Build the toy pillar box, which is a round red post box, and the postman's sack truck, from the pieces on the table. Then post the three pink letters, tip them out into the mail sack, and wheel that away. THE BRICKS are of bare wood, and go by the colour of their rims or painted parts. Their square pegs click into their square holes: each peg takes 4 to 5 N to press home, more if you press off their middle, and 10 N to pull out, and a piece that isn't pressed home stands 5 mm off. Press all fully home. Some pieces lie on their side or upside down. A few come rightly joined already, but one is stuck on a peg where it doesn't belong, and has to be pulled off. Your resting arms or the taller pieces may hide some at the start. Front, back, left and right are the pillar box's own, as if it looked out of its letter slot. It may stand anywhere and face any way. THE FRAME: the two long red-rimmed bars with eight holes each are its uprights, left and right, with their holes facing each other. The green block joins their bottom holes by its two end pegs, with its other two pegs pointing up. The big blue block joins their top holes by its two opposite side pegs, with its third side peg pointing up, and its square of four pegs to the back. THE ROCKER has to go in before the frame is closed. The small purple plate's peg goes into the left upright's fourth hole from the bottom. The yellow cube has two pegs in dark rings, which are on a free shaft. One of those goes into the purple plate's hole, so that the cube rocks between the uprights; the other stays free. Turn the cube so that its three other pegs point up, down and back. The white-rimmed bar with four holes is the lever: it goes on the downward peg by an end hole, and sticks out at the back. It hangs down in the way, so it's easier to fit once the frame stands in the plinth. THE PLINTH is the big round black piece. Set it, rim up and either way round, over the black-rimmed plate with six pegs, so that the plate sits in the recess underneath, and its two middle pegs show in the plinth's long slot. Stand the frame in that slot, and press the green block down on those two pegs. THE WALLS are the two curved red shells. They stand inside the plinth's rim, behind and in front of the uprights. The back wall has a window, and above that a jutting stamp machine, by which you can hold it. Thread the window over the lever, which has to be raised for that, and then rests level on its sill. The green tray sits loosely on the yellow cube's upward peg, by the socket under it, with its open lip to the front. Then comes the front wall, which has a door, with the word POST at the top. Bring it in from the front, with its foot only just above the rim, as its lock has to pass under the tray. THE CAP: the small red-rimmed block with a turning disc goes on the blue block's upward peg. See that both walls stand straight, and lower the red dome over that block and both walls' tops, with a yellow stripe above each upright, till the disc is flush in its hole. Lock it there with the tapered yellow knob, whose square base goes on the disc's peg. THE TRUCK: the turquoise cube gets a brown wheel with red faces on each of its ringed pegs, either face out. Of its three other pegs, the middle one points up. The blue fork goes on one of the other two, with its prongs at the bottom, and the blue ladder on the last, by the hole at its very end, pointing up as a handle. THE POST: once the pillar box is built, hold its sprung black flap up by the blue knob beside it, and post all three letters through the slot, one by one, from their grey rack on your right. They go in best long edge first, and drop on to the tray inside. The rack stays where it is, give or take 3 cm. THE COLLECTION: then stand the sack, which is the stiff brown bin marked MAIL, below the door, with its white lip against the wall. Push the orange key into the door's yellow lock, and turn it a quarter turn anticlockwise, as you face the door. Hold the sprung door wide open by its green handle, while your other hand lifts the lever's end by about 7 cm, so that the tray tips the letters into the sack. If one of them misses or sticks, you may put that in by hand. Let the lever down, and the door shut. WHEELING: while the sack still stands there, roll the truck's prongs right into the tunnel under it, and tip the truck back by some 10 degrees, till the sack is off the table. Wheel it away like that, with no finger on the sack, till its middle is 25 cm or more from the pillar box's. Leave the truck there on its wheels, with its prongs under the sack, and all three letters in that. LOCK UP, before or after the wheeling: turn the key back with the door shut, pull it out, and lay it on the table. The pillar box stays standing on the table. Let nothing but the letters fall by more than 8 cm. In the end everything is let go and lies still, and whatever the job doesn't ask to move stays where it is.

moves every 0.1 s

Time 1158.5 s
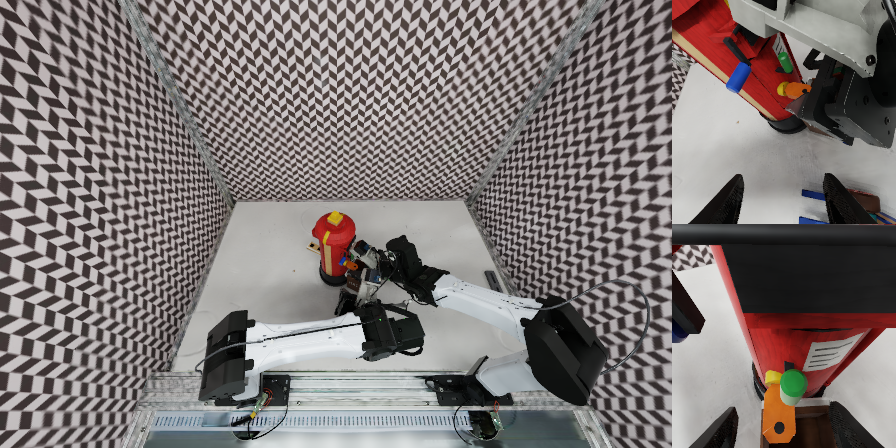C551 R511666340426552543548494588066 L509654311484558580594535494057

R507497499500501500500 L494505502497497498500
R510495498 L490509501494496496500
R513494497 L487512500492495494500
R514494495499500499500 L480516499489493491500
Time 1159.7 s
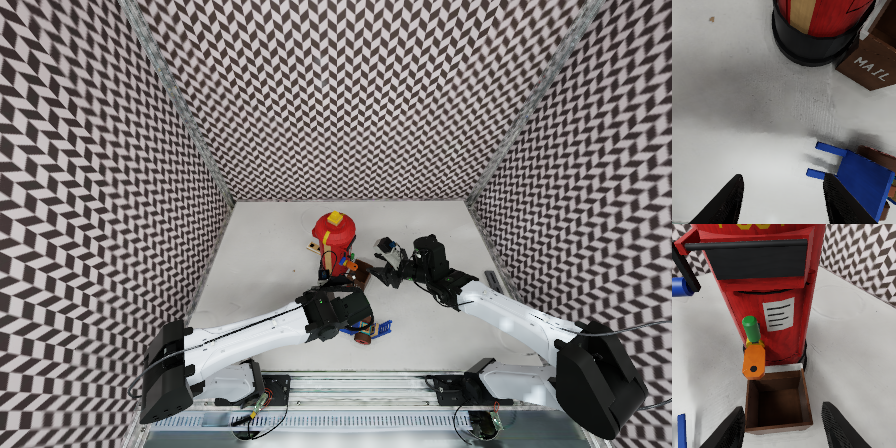C551 R525661339425548546551498586056 L491672305495589544600500510057

R530526538502507515482 L500523473475489469500
R517509528506500520478 L504519471476491468500
R501488517510493524486 L507516470477492467500
R483468503514486524493 L512511472478493466505
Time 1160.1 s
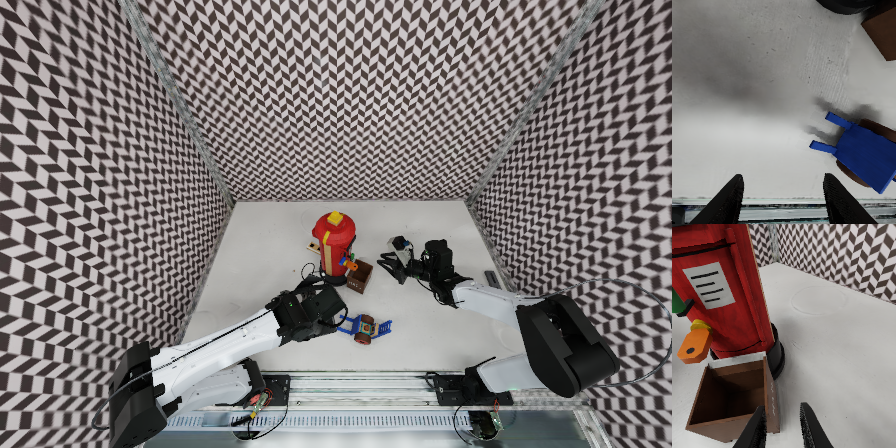C551 R533669348420534549554507584025 L487680296520596521593475526058

R475461493514483522500 L515508474479493465505
R477465488512484517500 L519501495486491464500
R480473485509484514500 L522495513492489463500
R483482484506486511500 L521486538501487463500
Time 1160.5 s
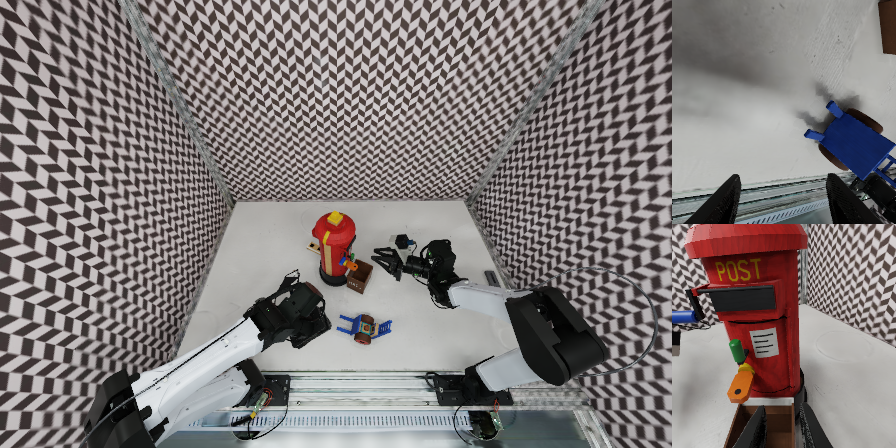C551 R527659346410515540541503591025 L488683294542590512581457541061

R487488486504488509500 L518480552507486463500
R489492487502490507500 L509472561514486465505
R491494489502491506500 L502467565519487466505
R492497491501492504500 L490463564524488469500
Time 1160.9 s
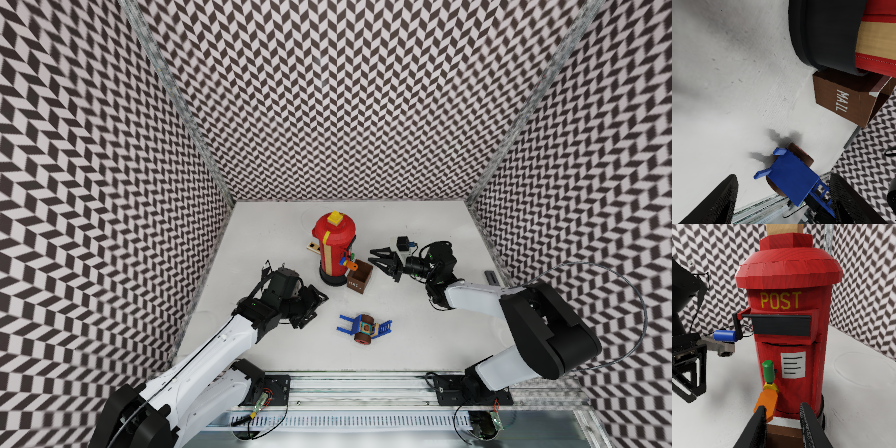C551 R523653341405505530530500596025 L487680311562573529554434552065

R494500492500493503500 L481460562527489471500
R493502496499496502500 L473458554530490475500
R491504500498498502500 L469456547532492479500
R490506503497499501500 L469458538531495484500
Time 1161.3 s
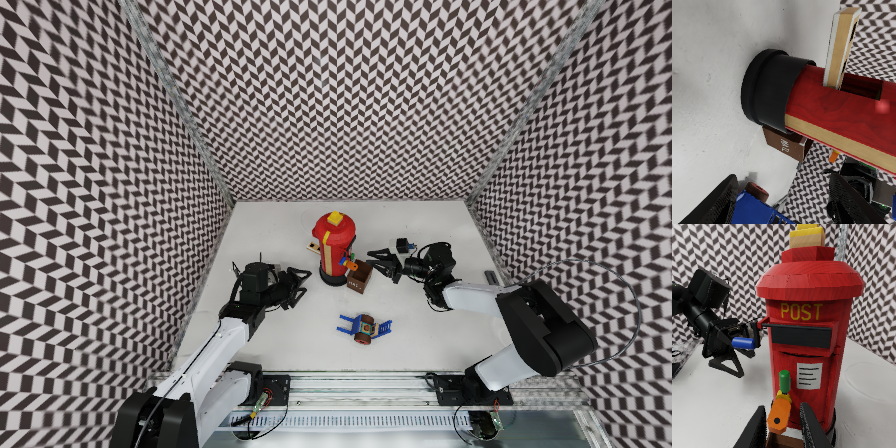C551 R520652338403501523523498597025 L474673330567547558525413542065

R491507506497500500500 L470459533530497488500
R492504508 L482469532524500493500
R493502510 L492477533520502496500
R493502510 L502485531515504497500
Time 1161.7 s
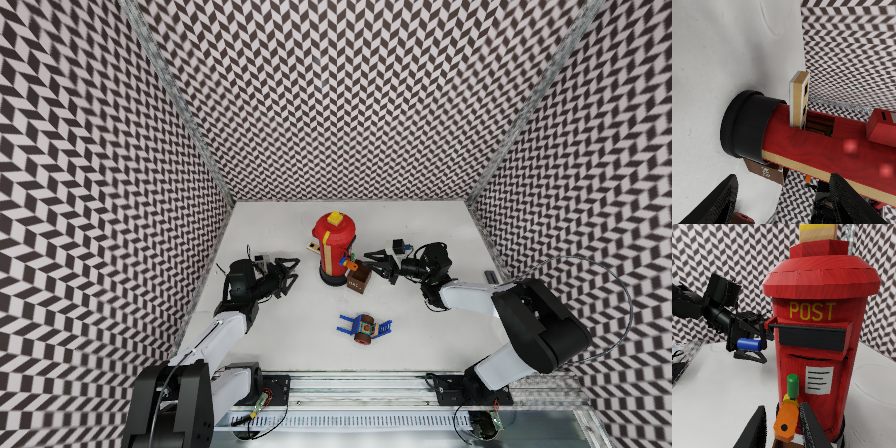C551 R518652337402501521521499598025 L467671339566535566518407531065

R494504511498503500500 L505484531514504498500
R496505511497503500500 L505481529514504498500
R497505511497503500500 L504482526514503499500
R499504511498503500500 L504484522512503499500
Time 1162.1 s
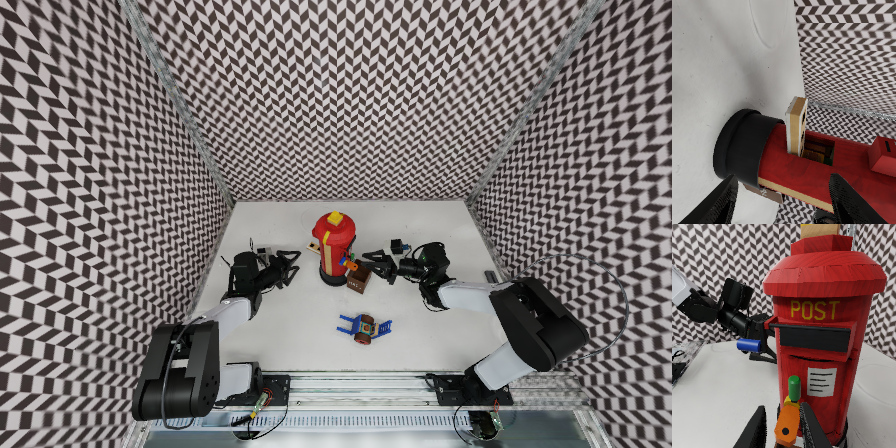C551 R517653337402501520520499598025 L466673347566532567517406528065

R499503511498504500500 L505486518511503499500
R499502511498503500500 L505486516510503499500
R499502511498503500500 L505487515510503499500
R499502510498503500500 L504488513509503499500
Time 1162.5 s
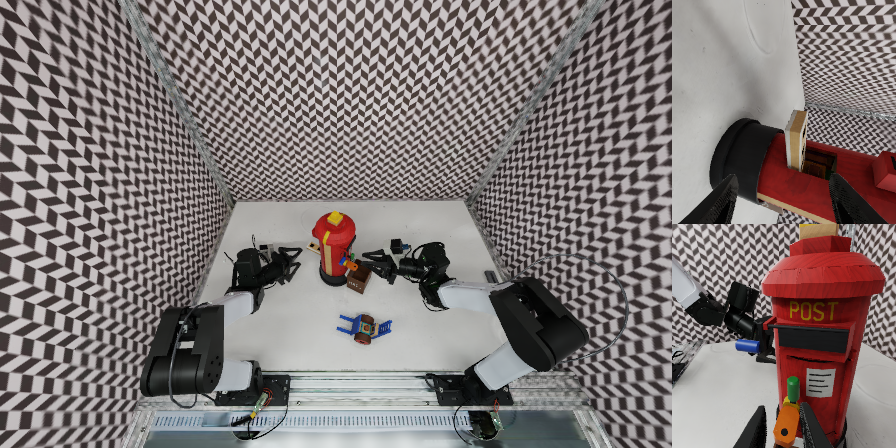C551 R517652337402501521521499598025 L467674351567531567518405527065

R499503510498503500500 L504488512509502499500
R499503510498503500500 L503487510509502499500
R499503510498503500500 L504487510509502499500
R499503510498503500500 L503487509508502499500
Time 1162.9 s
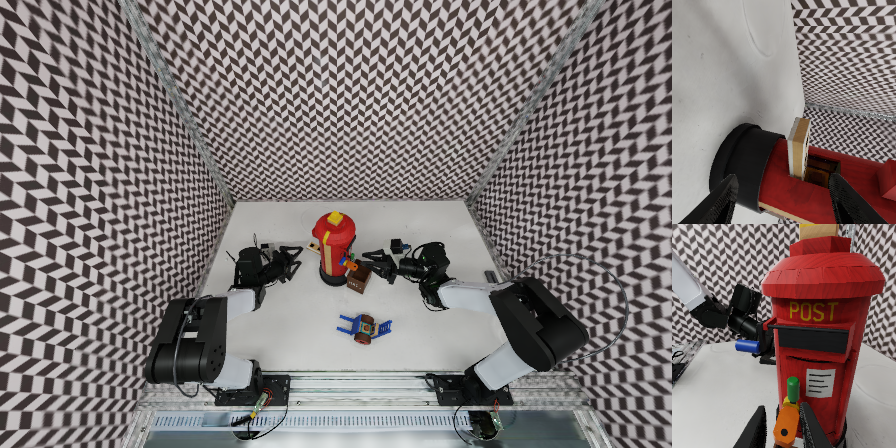C551 R517652337402501521521499598025 L467675353567531567517405526065

R499503510498503500500 L503487509508502499500
R499503508498503500500 L502486507508502499500
R500502506 L502486506508502499500
R500501503 L503486505508502499500
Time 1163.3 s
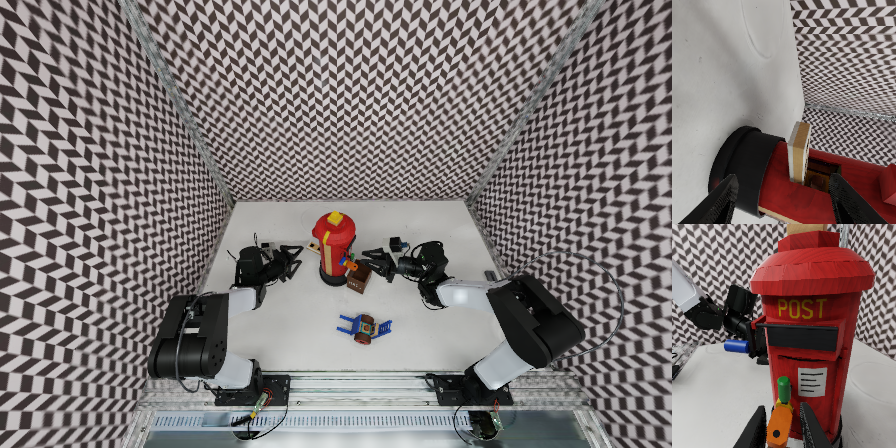C551 R517653339403501523523500597025 L467675354567530568517405525065

R500501502 L502486504508502499500
L502486504507502499500
L502486504507502499500
L502486504507502499500
L503486504507502499500
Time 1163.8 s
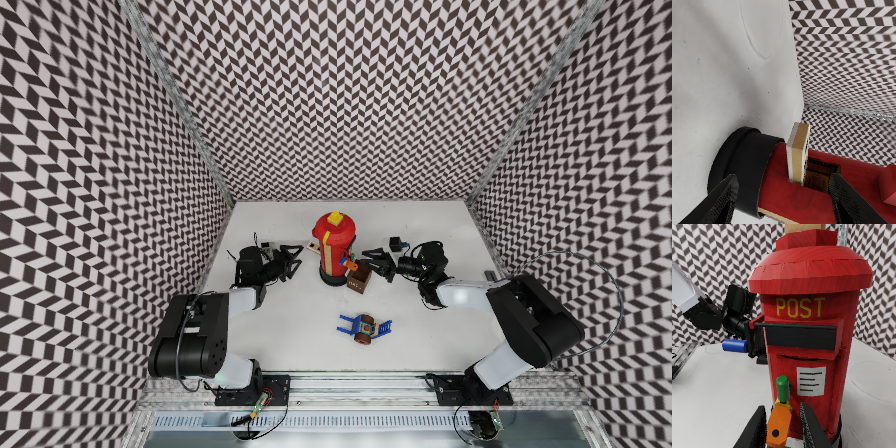C551 R517653340403502523523501597025 L467675354567530568517405525065

L502486504507502499500
L502486504507502499500
L503486503507502499500
L503486503507502499500
L502486504507502499500
L502486504507502499500
L502486504507502499500
L502486504507502499500
L502486504507502499500
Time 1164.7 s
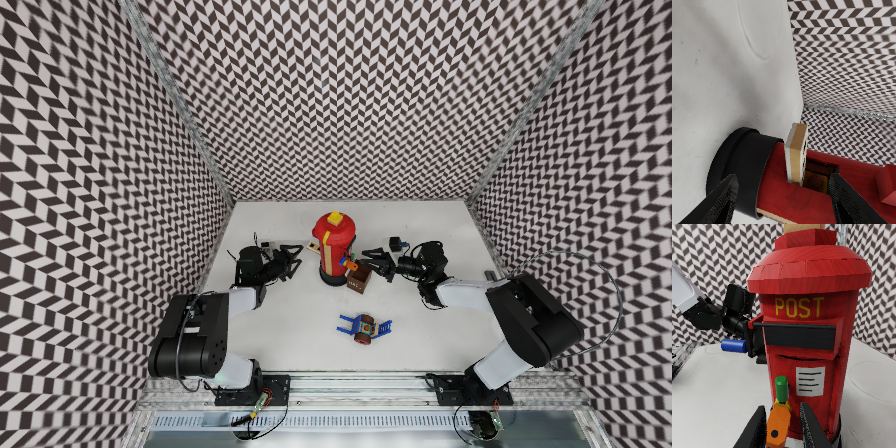C551 R517653340403501523523501597025 L467675355567529568517404524065

L502488503506502499500
L502491501505502499500
L502495500
L501498499
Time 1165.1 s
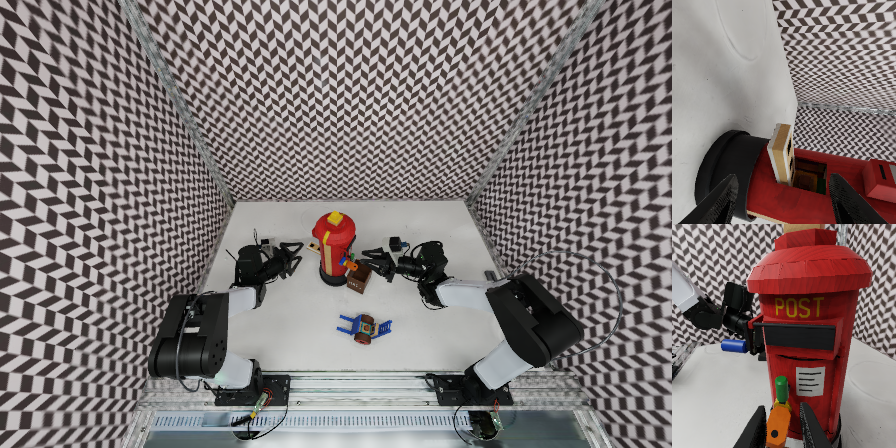C551 R517653340403501523523501597025 L468672356568525568517403519065

hold
L500502499
L500502499
L500502499
R498500500 L500502499
R495500501501501500500 L500502499
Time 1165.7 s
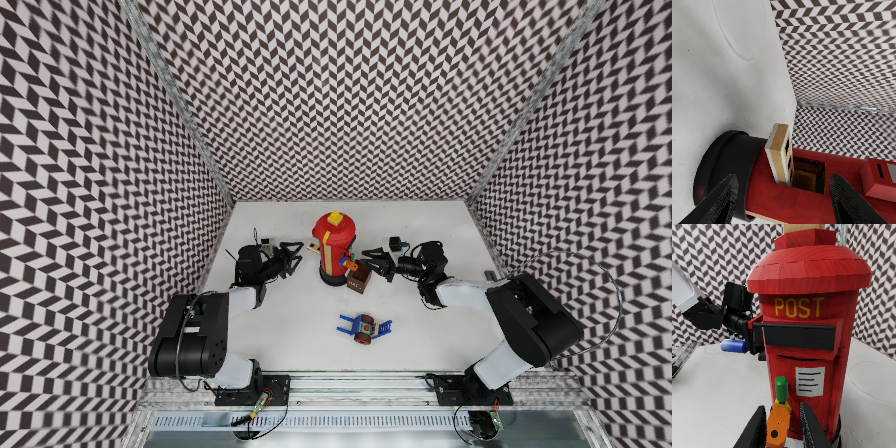C551 R517653340403501524524501597025 L468671356569524568517403518065

R491500501 L500502499
R488500501501502500500 L500502499
R487499502 L500502499
R488499503 L500502499
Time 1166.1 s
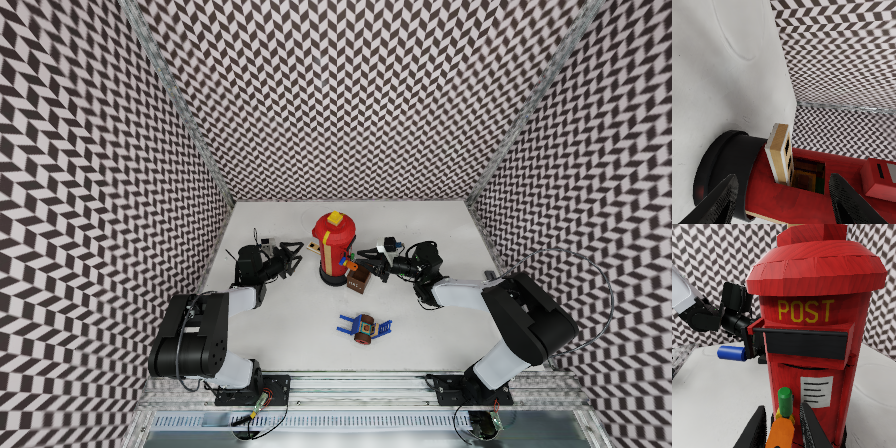C551 R513653340403501524524501597025 L468671356569524568517403518065

R491499504 L500502499
R492501504 L500502499
R492501503 L500502499
R494502501 L500502499
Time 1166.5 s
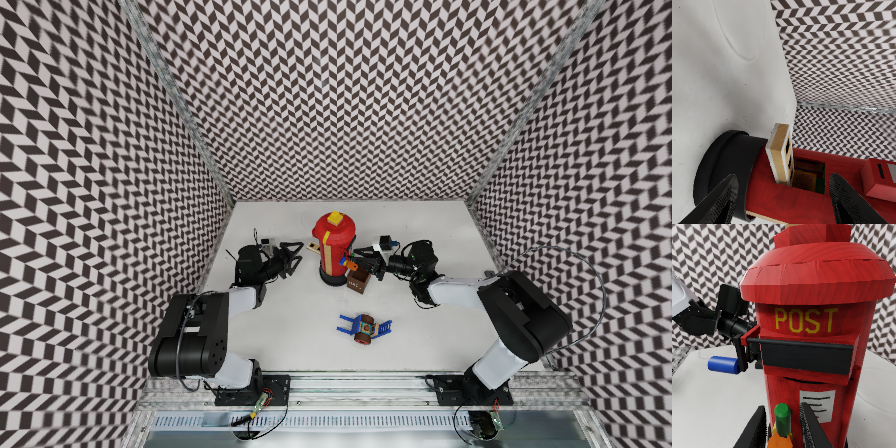C551 R510653341403501525525500597025 L468671356569525568517403518065

R495502501
R496503501
R495503501
R495503501
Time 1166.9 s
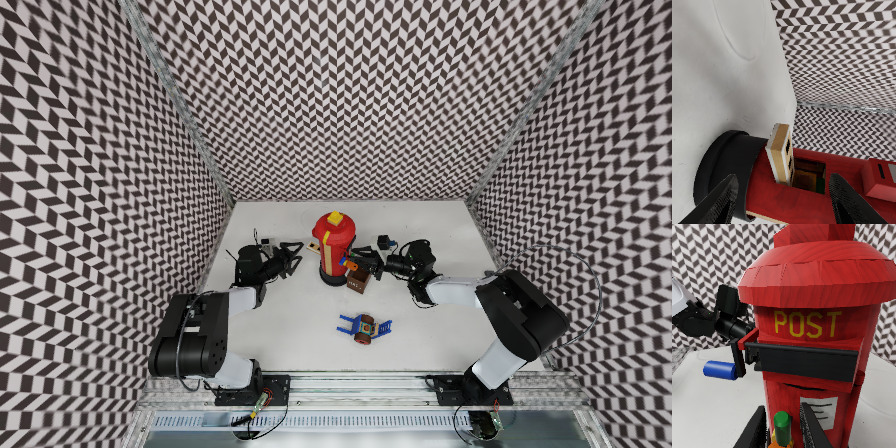C551 R509653342403500525525500597025 L468672356569525568517403518065

R497503500
R498503500
R499503500
R499503499
R499503499
R499503499
R499503499
R499503499
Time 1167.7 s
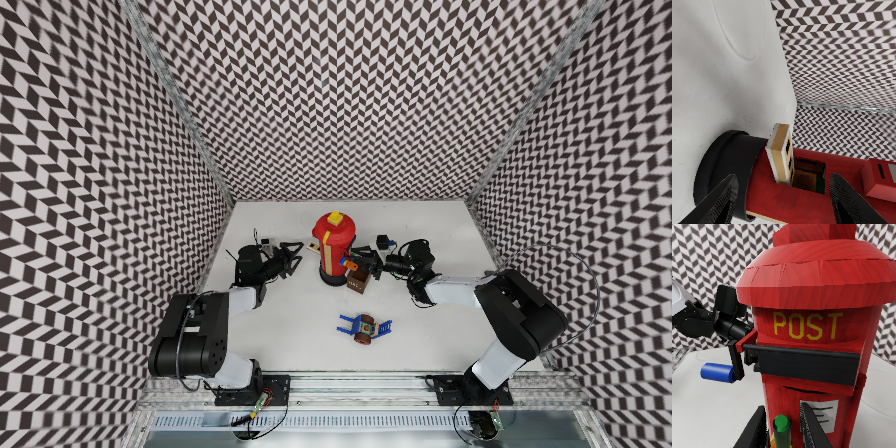C551 R508653342403500526526500597025 L468672356569525568517403518065

R499503499
R499502499
hold
hold
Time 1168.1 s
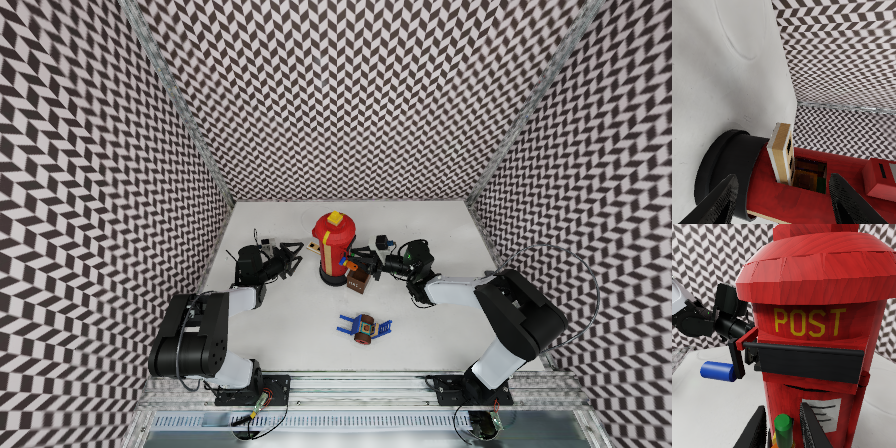C551 R508653342403501525525500597025 L468672355569525568517403518065

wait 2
R500500500501500500495
R500500500501500500495
R500500500500500500492
R500500500500500500492
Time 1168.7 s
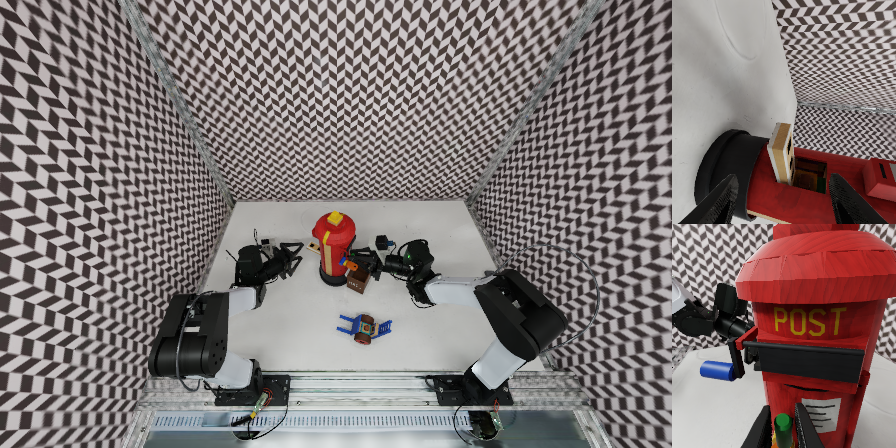C551 R508653342403501525525500597018 L468672355569525568517403518065

R500500500500500500492
R500500500500500500494
R500500500500500500495
R501500500500500500495
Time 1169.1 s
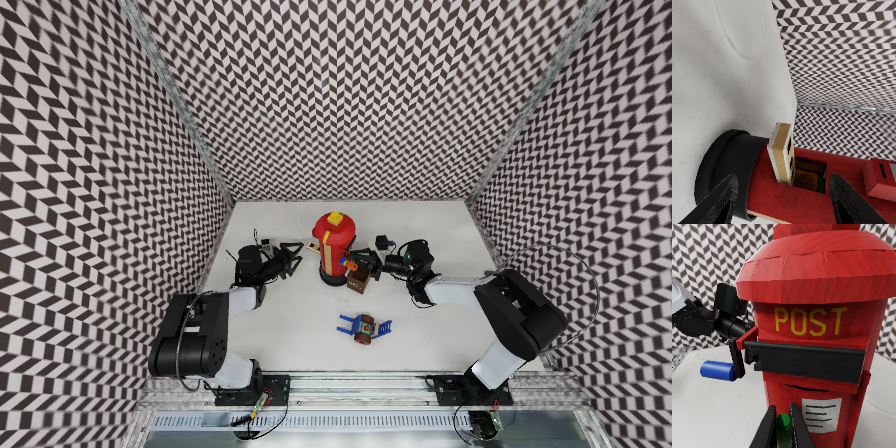C551 R508653342403501525525500597011 L468672355569525568517403518065

R501500500500500500495
R501500500500500500495
R501500500500500500506
hold
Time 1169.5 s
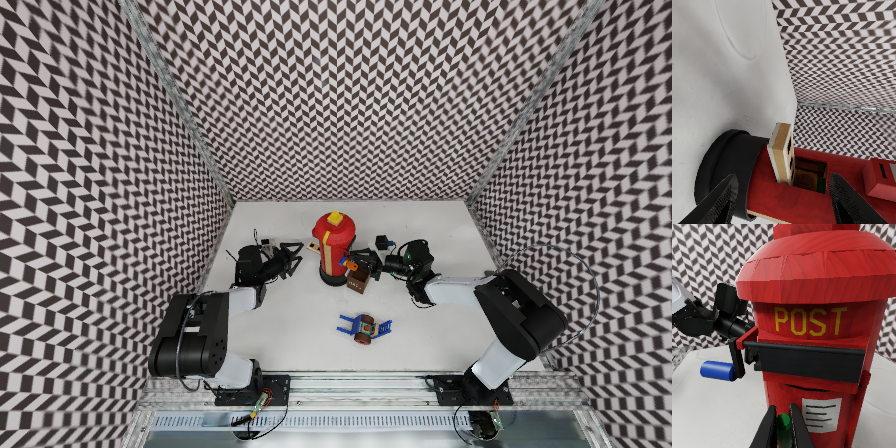C551 R508653342403501525525500597011 L468672355569525568517403518065

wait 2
R502500501
R504500501
R506500501
R507500499
R510500498
R512501498
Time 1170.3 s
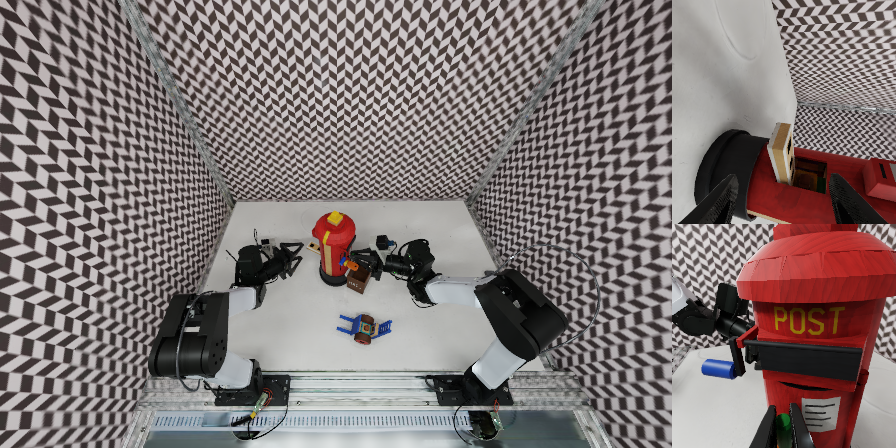C551 R509653342403501525525500597011 L468672355569525568517403518065

R514501498
R516501499
R516501500
R516501500
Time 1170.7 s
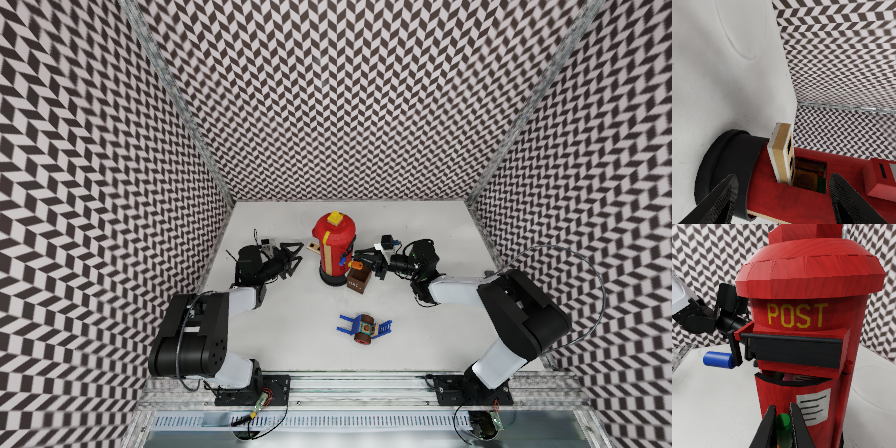C551 R512653342403501524524500597011 L468672355569525568517403518065

R515501501
R514501501
R513500502
R513501502
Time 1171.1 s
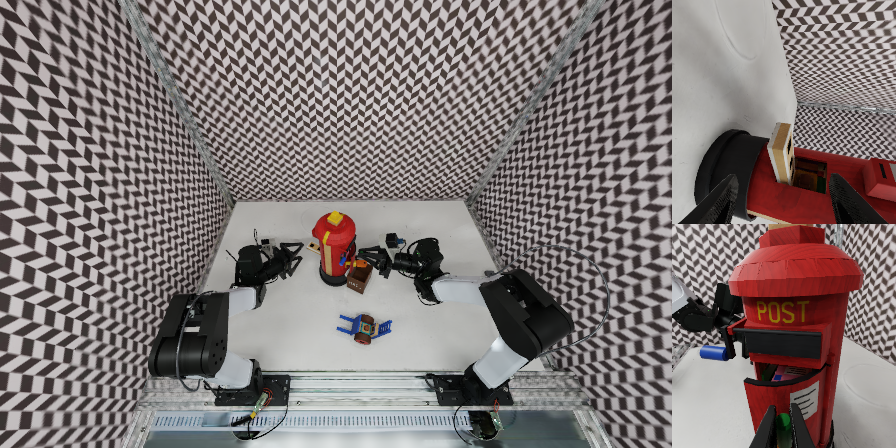C551 R515653344403501525525500597011 L468672355569525568517403518065

R513501503
R511500504
R510500505
R509500506
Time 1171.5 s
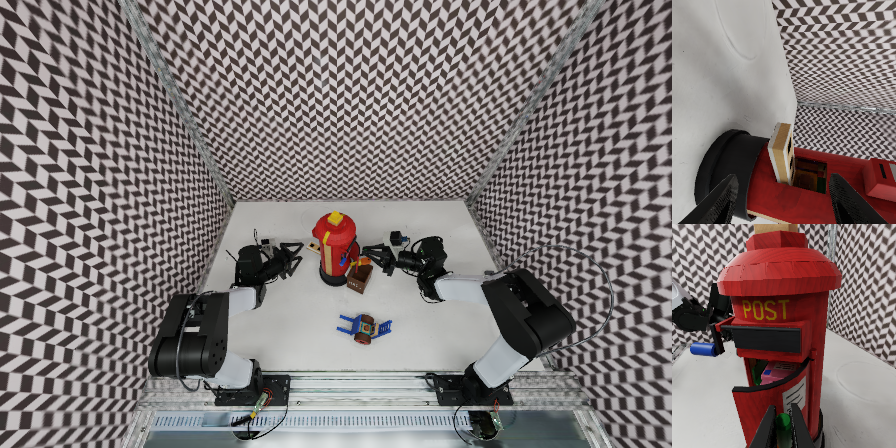C551 R519653346404501527527500596011 L468672355569525568517403518065

R507500507
R507500508
R506500509
R506500510
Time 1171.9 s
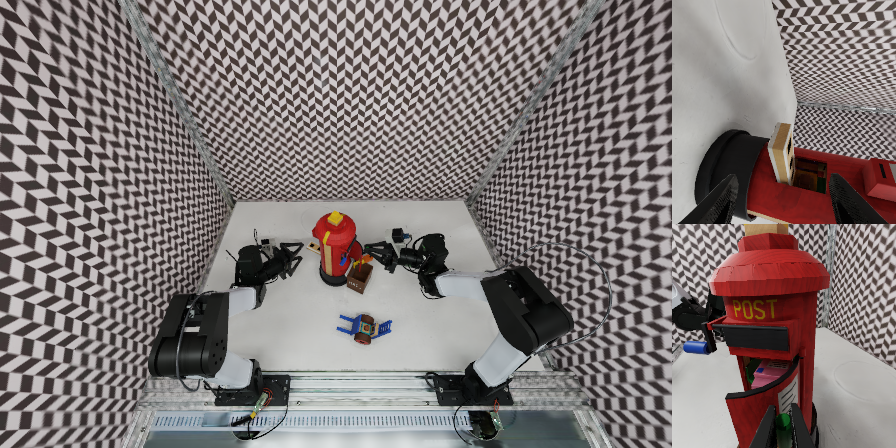C551 R520653348403501525525500597011 L468672355569525568517403518065

R505500511
R505500511
R504500512
R503500512
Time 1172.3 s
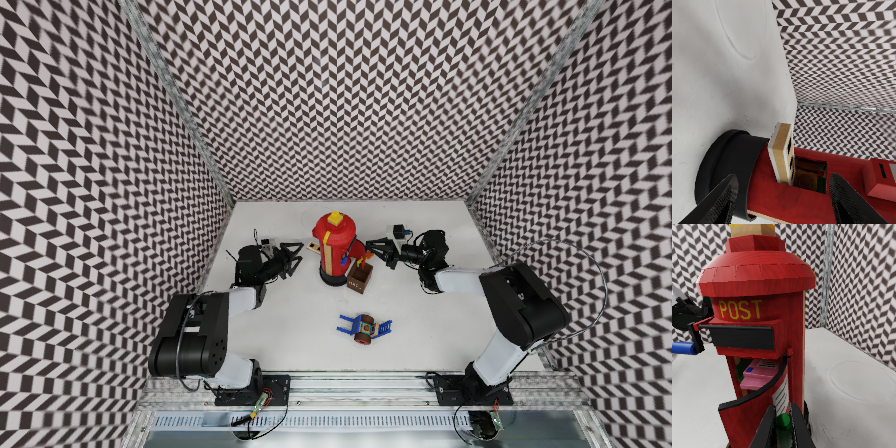C551 R521653351403501525525500597011 L468672355569525568517403518065

R502500512
R502500512
R502500512
R501500512
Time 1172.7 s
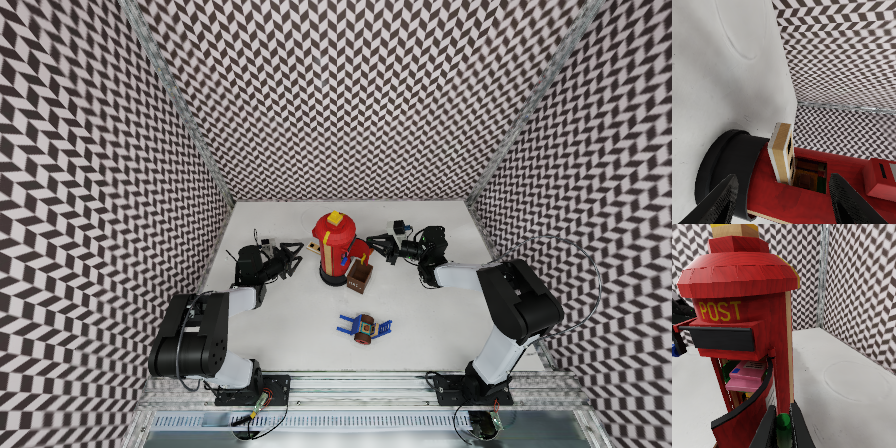C551 R522653355403501526526500597011 L468672355569525568517403518065

R501500511
R500500510
R500500508
R500500507
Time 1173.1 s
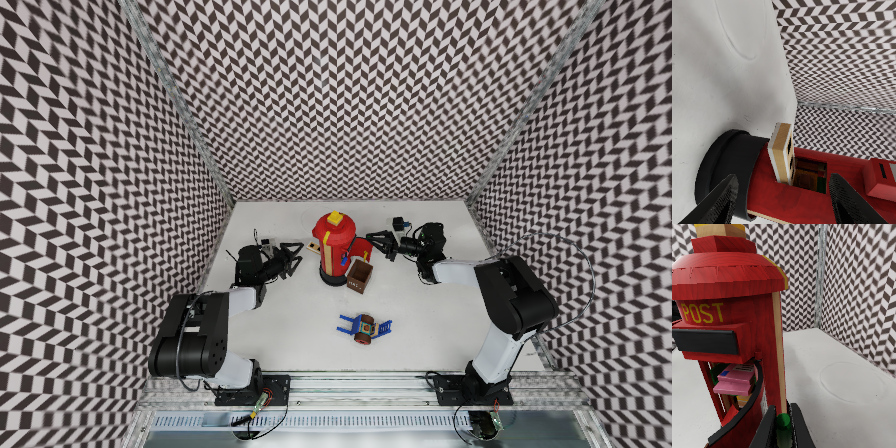C551 R522653358403501526526500597011 L468672355569525568517403518065

R500500507
R500500507
R499500506
R499500505
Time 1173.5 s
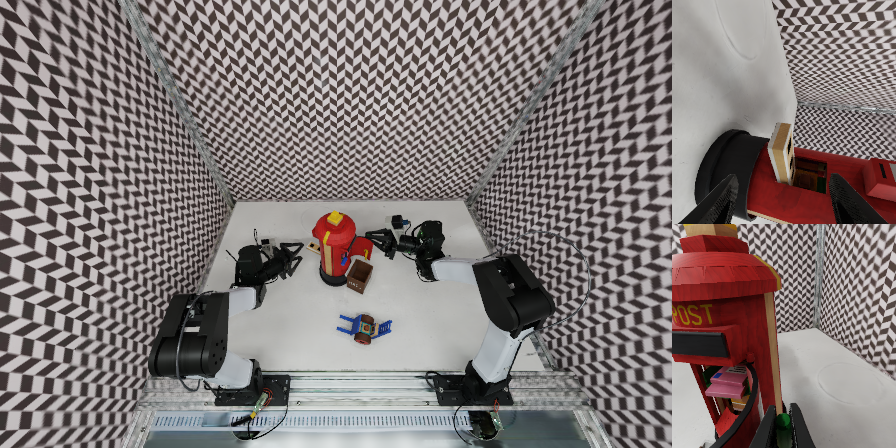C551 R521653360403501526526500597011 L468672355569525568517403518065

R500500505
R500500504
R501500503
hold
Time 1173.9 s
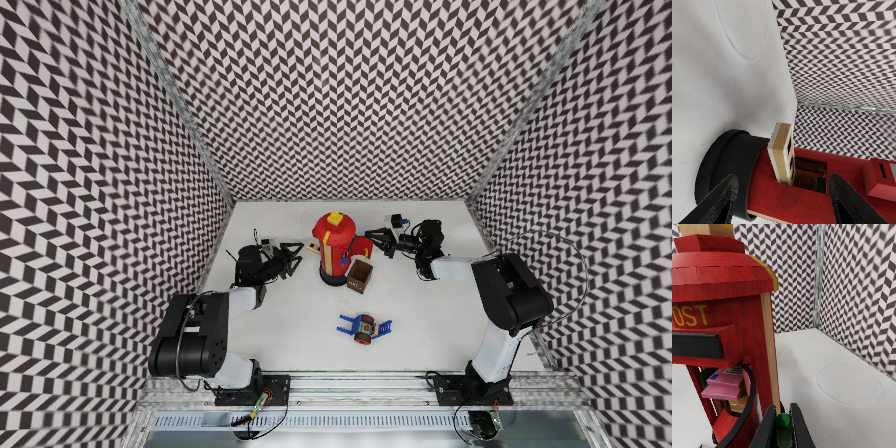C551 R521653361403501526526500597011 L468672355569525568517403519065

hold
L501500501
L502501503
L505502505
L507501507
L509498511
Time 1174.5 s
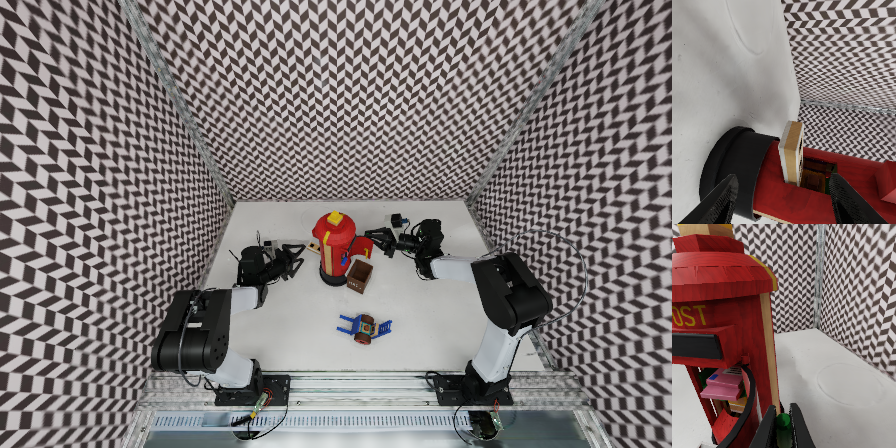C551 R521653361403501525525500597011 L469674355570527567517404521065

L509495515503499500500
L509492519504498500500
L509491520505498500500
L509491520505498500500
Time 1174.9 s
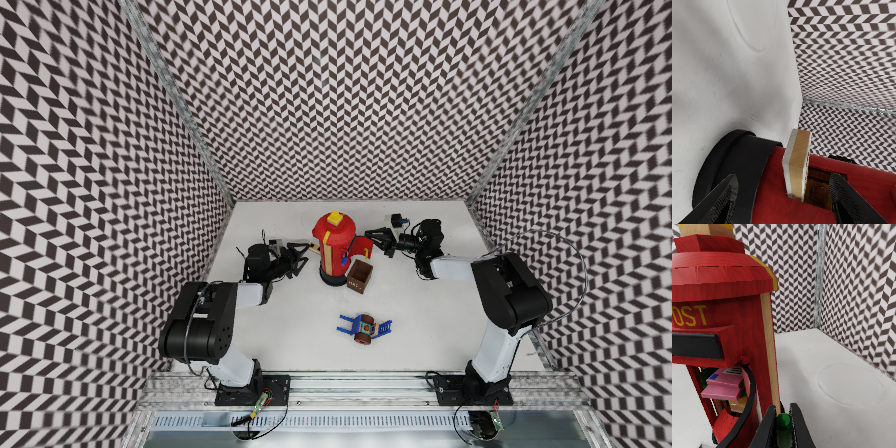C551 R521653361403501525525500597011 L473677358570528566517404523065

L508492519505498500500
L508492519505498500500
L507491518505498500500
L506490516505498500500
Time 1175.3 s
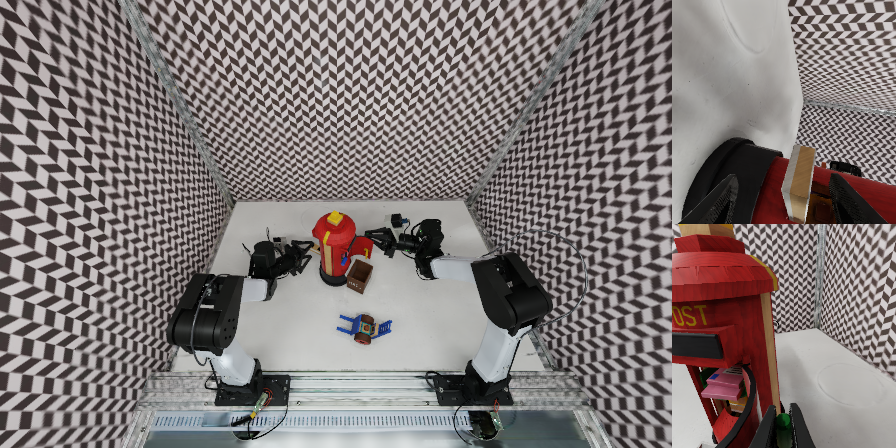C551 R521653361403501525525500597011 L476678361570528565517404523065

L505490515505498500500
L506491514505498500500
L504491513505498500500
L504490512505498500500
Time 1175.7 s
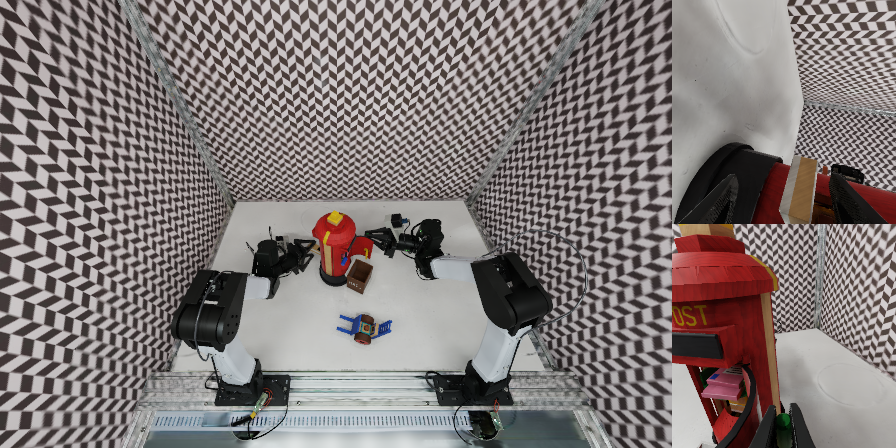C551 R521653361403501525525500597011 L478678363570528566518404523065

L503490513505498500500
L504490513505498500500
L503490512505498500500
L502490510504498500500
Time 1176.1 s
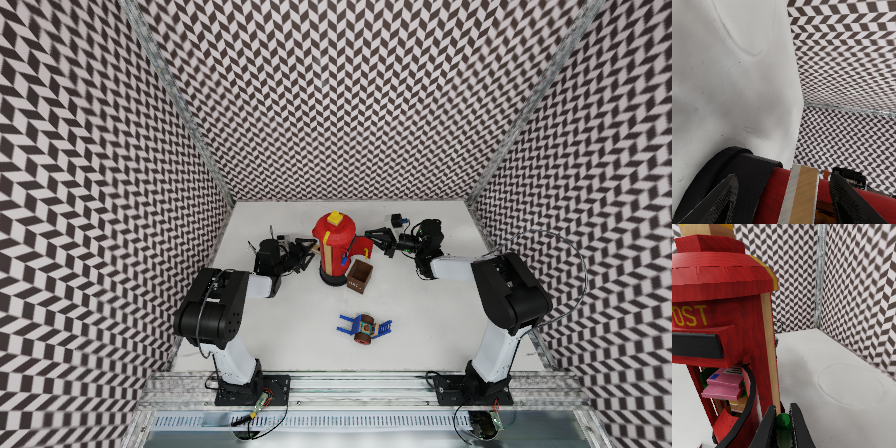C551 R521653361403501525525500597011 L478679364570528566518404522065

L501489510504498499500
L501489509504498499500
L501490509504499499500
L501490508504499500500
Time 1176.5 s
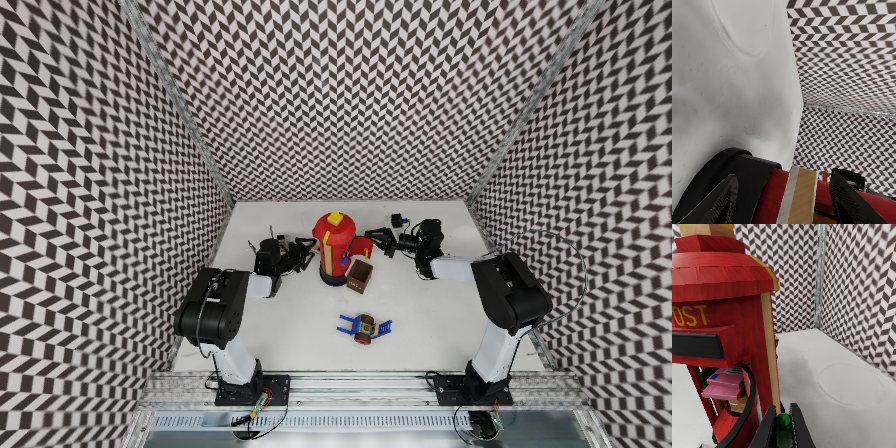C551 R521653361403501525525500597011 L478679364569528566518404523065

L501490508505499500500
L501489508505499500500
L501489508505499500500
L501489508505499500500
L501489508505499500500
L501489508505499500500
L501491507504499500500
L500494504
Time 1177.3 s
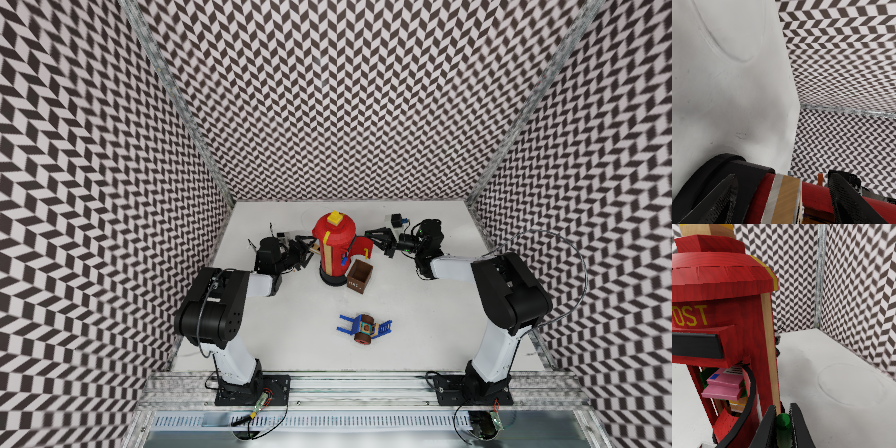C551 R521653361403501525525500597011 L479677366569526568518404520065

L500498502
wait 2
L499498501
L498496501
L497492501
L496488502
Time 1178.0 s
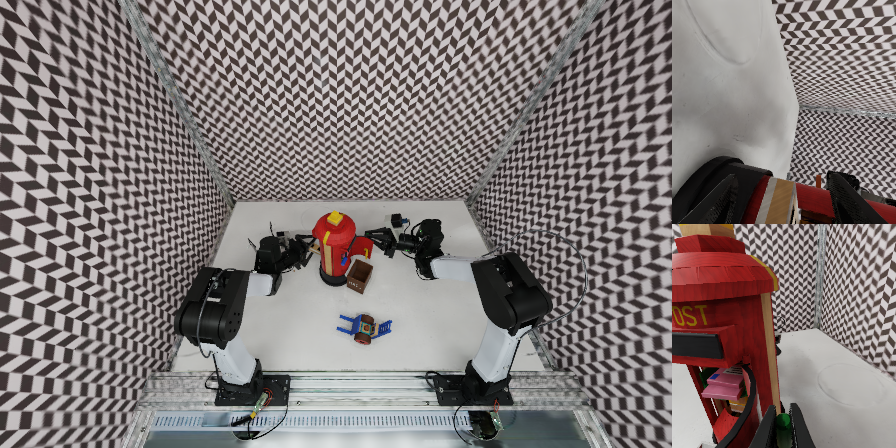C551 R521653361403501525525500597011 L479676366569526568518403519065

L496484501
L497480500
L497477499
L497478498
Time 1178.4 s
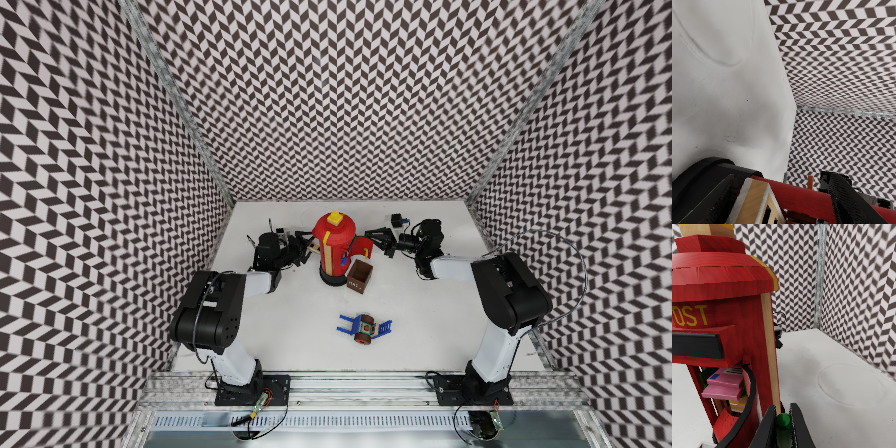C551 R521653361403501525525500597011 L479671367569525568518403518065

L497480498
L496481497
L496479498
L496478498
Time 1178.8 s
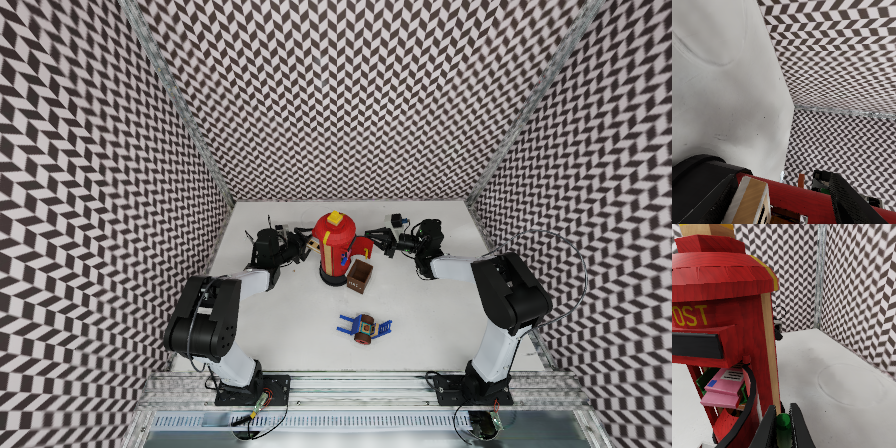C551 R521653361403501525525500597011 L479667368569526568518403519065

L498477497
L499478496
L500478495
L501479495
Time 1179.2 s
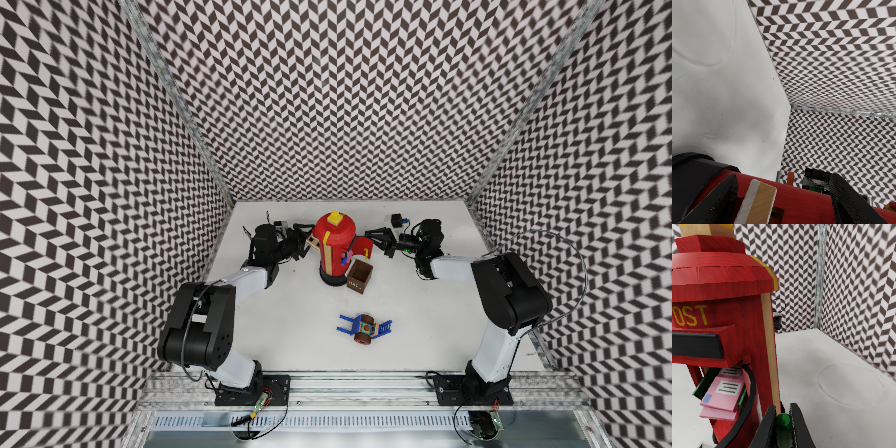C551 R521653361403501525525500597011 L479662368569526568518403519065

L500481495
L500483495
L501485495
L502486495
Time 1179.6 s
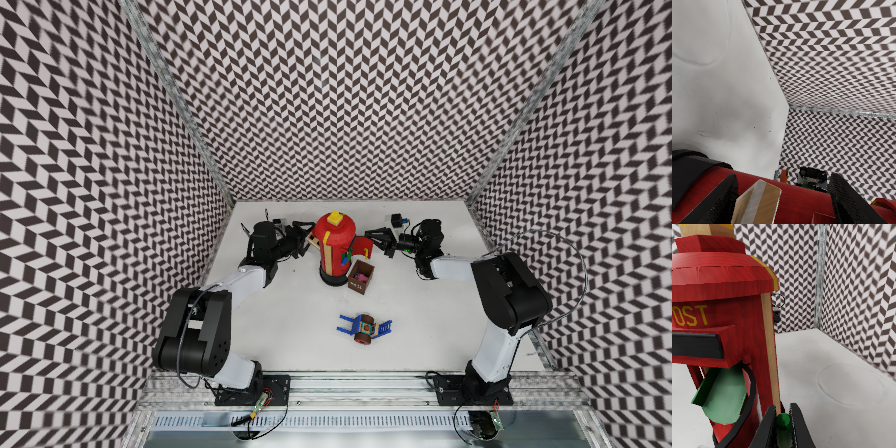C551 R521653361403501525525500597011 L479659367568526568518403519065

L502487496
L502487496
L501488496
L500488496
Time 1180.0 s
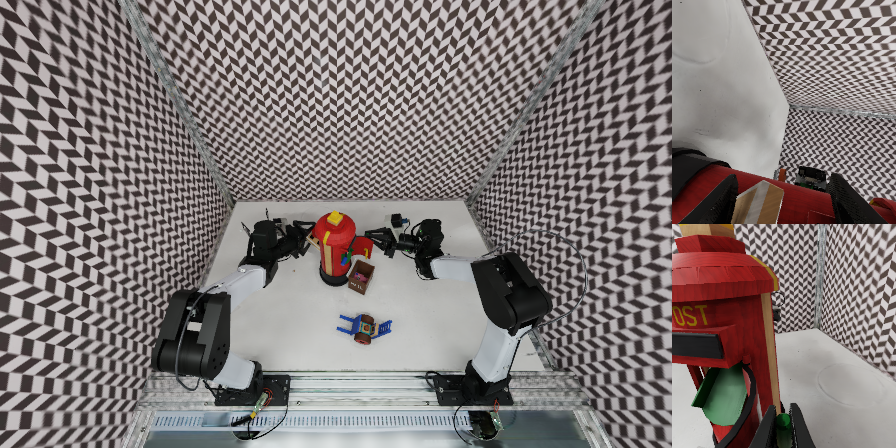C551 R521653361403501525525500597011 L479658367568527568518404520065

L500489496
L500489496
L500489497
L500489497
L500489497
L500489497
L500489497
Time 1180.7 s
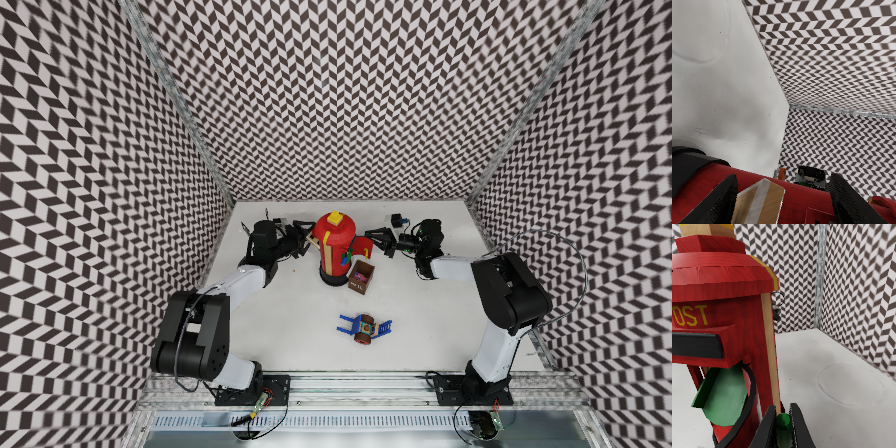C551 R521653361403501525525500597011 L479657367568527568518404520065

L500490497
L500494498
hold
hold
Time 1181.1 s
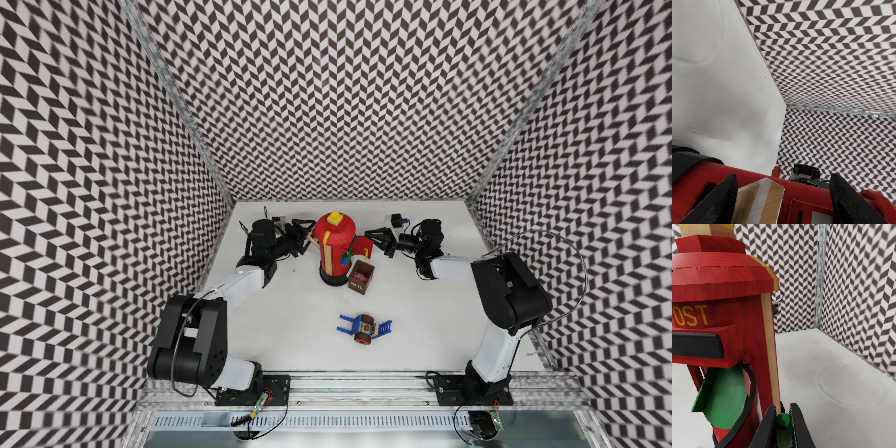C551 R521653361403501525525500597011 L479655366568526568518403518065

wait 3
L498502501
L496504502
L495508503
L495512503500500499500
L495517503
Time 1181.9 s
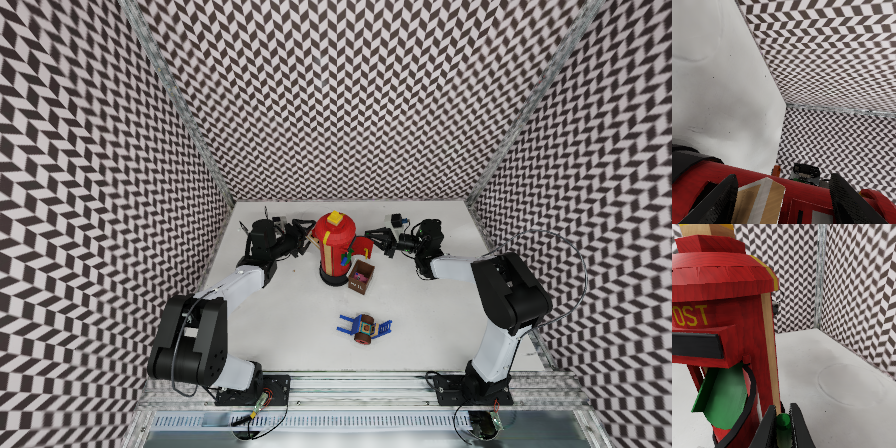C551 R521653361403501525525500597011 L479655366569525568517403518065

L494522503
L494527502
L494529501
L496528500
